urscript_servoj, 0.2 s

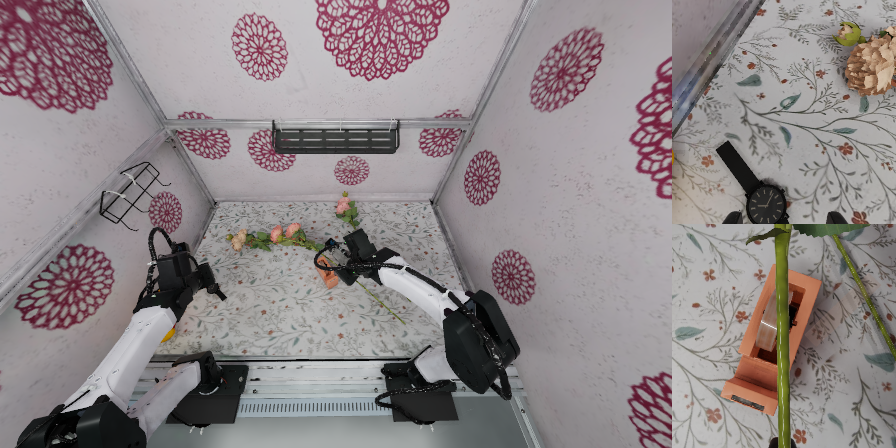R joints 31 87 57 -29 -11 -16, 300 -80 120, 35 42 -84, 77 -63 1, 3. L joints 12 57 33 -20 -9 -8, 286 387 140, 68 30 -68, 40 -92 0, 43. Camera -62 -60 797, 64 0 -77, -1 -100 0
servoj([0.5469, 1.5153, 1.0020, -0.5092, -0.1883, -0.2737]) # right
rq_move(248) # right
servoj([0.2017, 0.9904, 0.5751, -0.3492, -0.1614, -0.1470]) # left
rq_move(138) # left

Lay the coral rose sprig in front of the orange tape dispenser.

servoj([0.6284, 1.4807, 0.9316, -0.5053, -0.2447, -0.3509]) # right
rq_move(255) # right
rq_move(137) # left
